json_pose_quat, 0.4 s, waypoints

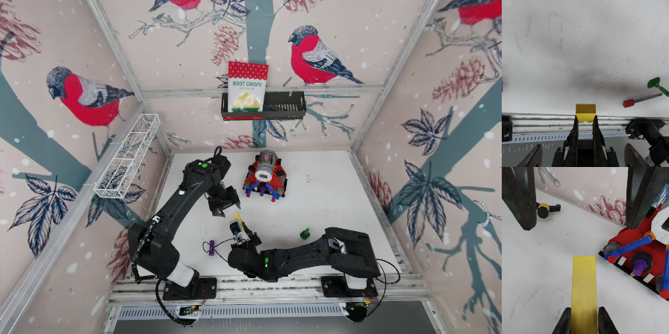R 194 105 150, 93 27 -26, 34 -90 27, 20. L 233 141 214, -9 -32 -95, 34 -90 27, 63. Camera -124 54 897, 64 1 -77, -1 -100 -2
{"right": {"position": [0.194, 0.105, 0.150], "rotation": [0.002, 0.762, 0.222, 0.608], "gripper": 0.020}, "left": {"position": [0.233, 0.141, 0.214], "rotation": [0.150, 0.973, 0.163, -0.070], "gripper": 0.063}}

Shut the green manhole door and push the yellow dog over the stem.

{"right": {"rotation": [0.000, 0.762, 0.220, 0.609], "gripper": 0.008}, "left": {"position": [0.233, 0.131, 0.186], "rotation": [0.155, 0.972, 0.163, -0.068]}}
